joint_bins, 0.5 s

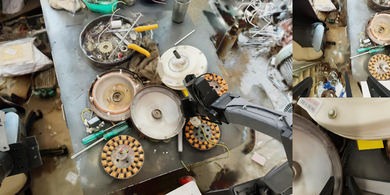R joints 23 99 55 -18 1 26, 356 -154 45, 42 18 -89, -2 -98 -21, 25. L joints 11 76 100 -83 6 12, 277 353 330, 51 2 -86, -2 -100 -4, 92. Camera 77 84 924, 37 -11 -92, -28 -96 0

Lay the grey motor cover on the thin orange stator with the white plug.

128 132 128 132 128 128 69 128 128 128 128 128 128 255
